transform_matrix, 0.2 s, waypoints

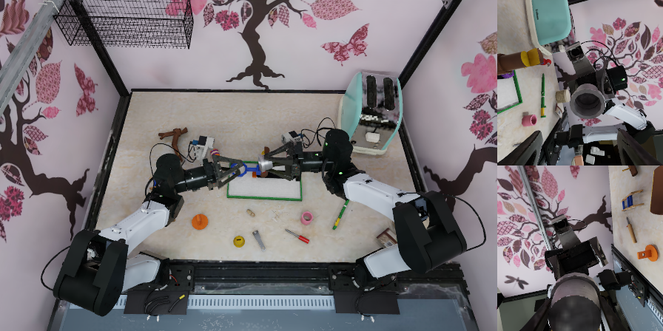R 273 -17 234, 2 100 -7, -18 -6 -98, 44. L 258 72 226, 29 -96 -5, -19 -10 98, 73. Camera -120 42 918, 49 0 -87, 0 -100 0
right matrix: 0.983 -0.182 0.018 0.273 -0.030 -0.063 0.998 -0.017 -0.181 -0.981 -0.067 0.234; gripper: 0.044
left matrix: 0.937 -0.191 0.293 0.258 0.277 -0.105 -0.955 0.072 0.213 0.976 -0.045 0.226; gripper: 0.073

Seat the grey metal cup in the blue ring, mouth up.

right matrix: 0.989 -0.147 0.005 0.271 -0.012 -0.045 0.999 -0.017 -0.146 -0.988 -0.046 0.241; gripper: 0.000
left matrix: 0.956 -0.156 0.247 0.257 0.246 -0.027 -0.969 0.055 0.158 0.987 0.013 0.238
